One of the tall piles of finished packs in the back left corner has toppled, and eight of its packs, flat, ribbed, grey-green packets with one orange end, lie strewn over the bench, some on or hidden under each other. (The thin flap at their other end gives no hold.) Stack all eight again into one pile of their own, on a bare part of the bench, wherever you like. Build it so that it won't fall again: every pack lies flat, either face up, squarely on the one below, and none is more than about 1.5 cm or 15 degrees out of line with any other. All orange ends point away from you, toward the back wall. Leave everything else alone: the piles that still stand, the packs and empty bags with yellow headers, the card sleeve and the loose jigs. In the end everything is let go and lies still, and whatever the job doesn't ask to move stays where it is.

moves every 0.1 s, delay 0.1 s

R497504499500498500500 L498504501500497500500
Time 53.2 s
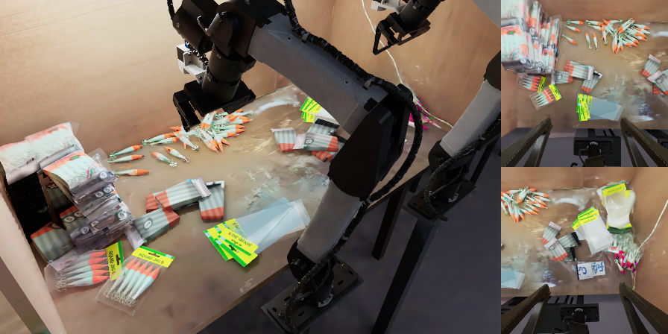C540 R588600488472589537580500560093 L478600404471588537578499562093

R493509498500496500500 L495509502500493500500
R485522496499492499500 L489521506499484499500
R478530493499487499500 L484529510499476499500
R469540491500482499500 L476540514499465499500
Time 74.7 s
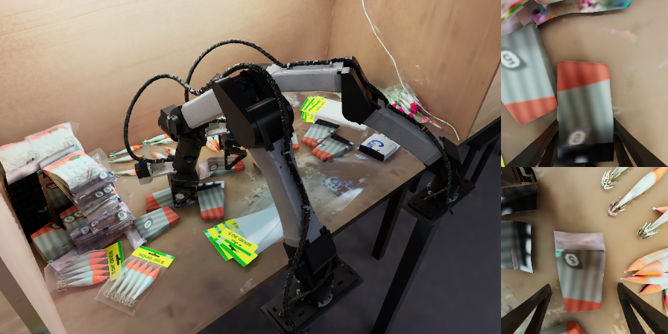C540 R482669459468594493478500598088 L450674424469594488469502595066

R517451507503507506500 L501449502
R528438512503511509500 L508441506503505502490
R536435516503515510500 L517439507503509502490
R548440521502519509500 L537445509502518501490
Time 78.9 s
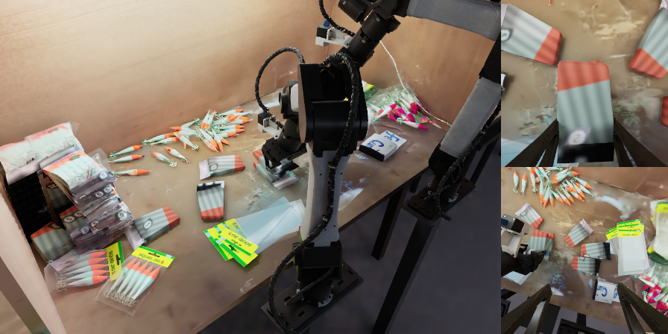C540 R556617479463590524555500584088 L517664447479594529581500559066

L497518503
L497518500496499499490
L497516498496499500490
L496513498497499500490
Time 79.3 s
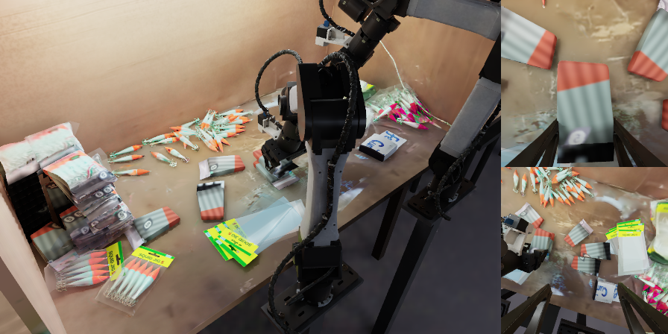C540 R556617479463590524555500584088 L517666449480594529582499558066

L496511499
L496511498497499500490
L497511498497499500490
L497510498497499500490
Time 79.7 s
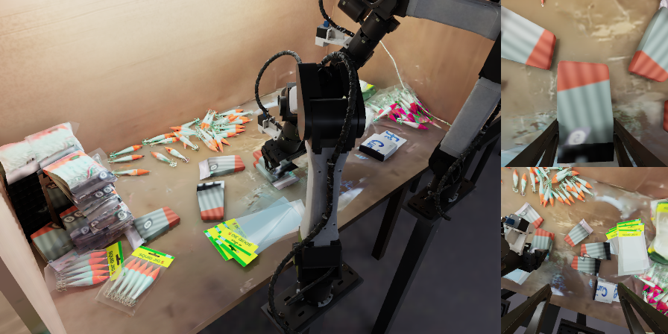C540 R556618479463590524555500584088 L516667449480594529582500558066

L497506498
L498502499
hold
hold
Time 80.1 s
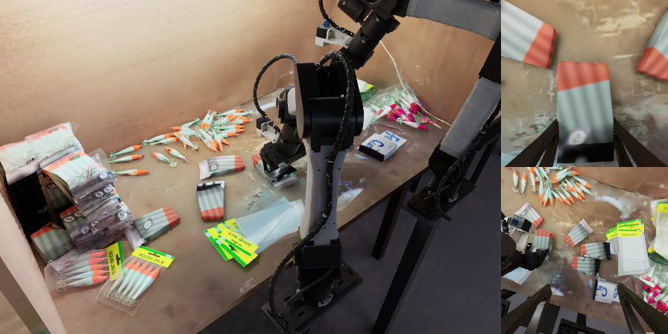C540 R556618479463590524555500584088 L516669448480594527581501559066

hold
L500500500500500500528
L500500500500500500528
L500499500500500500518
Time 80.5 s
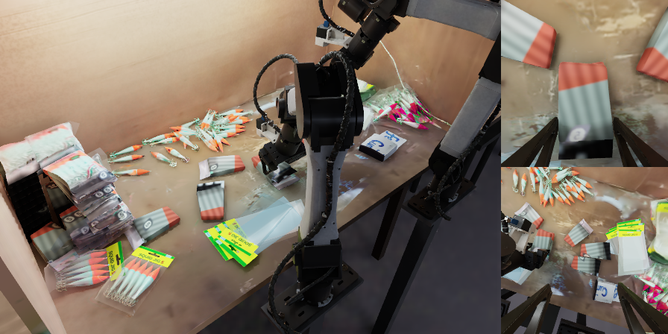C540 R556618479463590524555500584088 L516669448480594527581501559083

hold
L500491499
L500482499
L500480499
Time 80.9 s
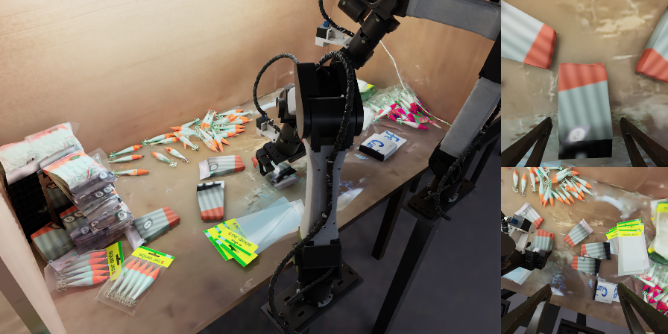C540 R556618479463590524555500584088 L516668449480594527581501559092

L500481497
L500477494
L501471494
L497467496500506500500
